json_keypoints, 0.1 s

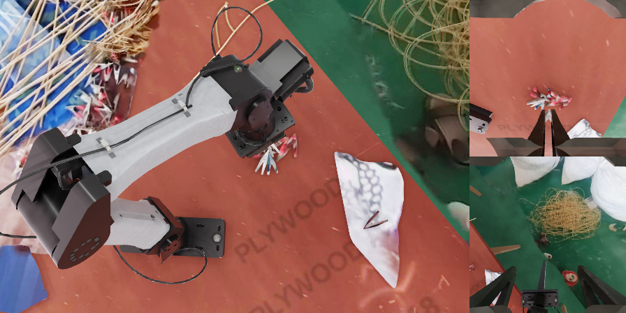R 276 -357 327, 51 -1 -86, -1 -100 0, 92. L 175 135 60, -3 2 -100, 56 -83 -4, 10. Camera 2 -4 844, 17 23 -96, 5 -97 -23
{"right": {"points": [214.8, -356.0, 429.7, 276.7, -300.7, 326.5, 275.5, -412.9, 326.7]}, "left": {"points": [178.7, 132.1, 179.4, 183.4, 122.3, 59.0, 166.3, 147.3, 60.1]}}

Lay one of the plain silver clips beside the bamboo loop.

{"right": {"points": [214.7, -355.9, 429.8, 276.8, -300.7, 326.6, 275.5, -412.9, 326.8]}, "left": {"points": [180.3, 130.2, 195.9, 186.0, 119.9, 75.8, 171.7, 141.0, 76.0]}}
